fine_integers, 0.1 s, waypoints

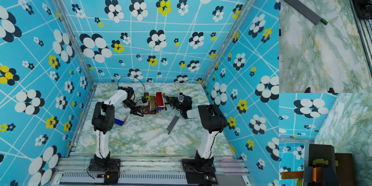R 478 -156 98, 70 69 -20, -1 -27 -96, 18. L 304 57 138, -35 -71 -61, -92 13 37, 21. Camera -118 69 883, 64 1 -77, 1 -100 -1
47757,-15637,9768,-17474,5422,-7046,1766,30435,5735,13789,16172,-15672,3415,2122

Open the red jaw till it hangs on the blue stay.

47208,-15867,9467,-16603,5302,-6792,1747,30477,5785,13822,16172,-15656,3405,2174
